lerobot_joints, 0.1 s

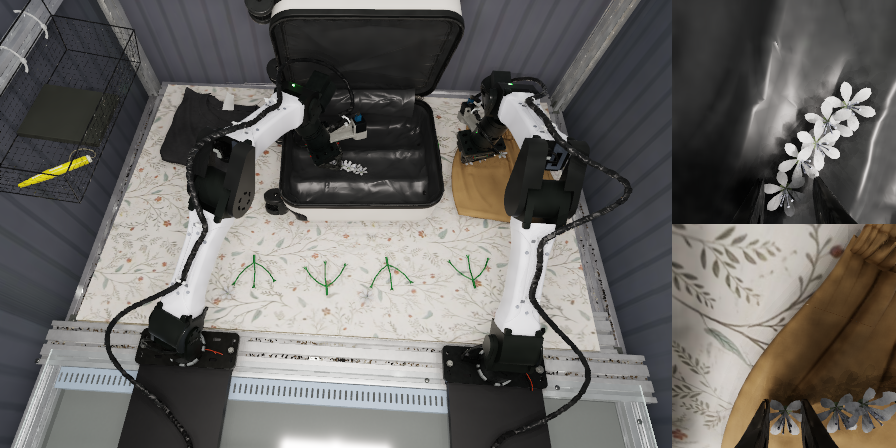R joints 0 139 118 -61 -4 -15, 502 -298 34, 14 7 -99, 26 -97 -3, 22. L joints -24 143 125 -59 19 41, 466 38 43, 6 -38 -92, -93 -37 9, 34. Camera -144 1 862, 47 2 -88, 6 -100 0
{"right_j1.pos": -0.3, "right_j2.pos": 138.9, "right_j3.pos": 117.6, "right_j4.pos": -60.9, "right_j5.pos": -3.9, "right_j6.pos": -15.0, "right_grip.pos": 24, "left_j1.pos": -24.1, "left_j2.pos": 143.3, "left_j3.pos": 124.5, "left_j4.pos": -58.5, "left_j5.pos": 18.9, "left_j6.pos": 41.1, "left_grip.pos": 37}

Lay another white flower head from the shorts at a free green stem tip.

{"right_j1.pos": -0.3, "right_j2.pos": 138.7, "right_j3.pos": 120.1, "right_j4.pos": -63.6, "right_j5.pos": -3.9, "right_j6.pos": -15.0, "right_grip.pos": 20, "left_j1.pos": -24.0, "left_j2.pos": 144.2, "left_j3.pos": 124.6, "left_j4.pos": -58.7, "left_j5.pos": 18.5, "left_j6.pos": 40.7, "left_grip.pos": 37}
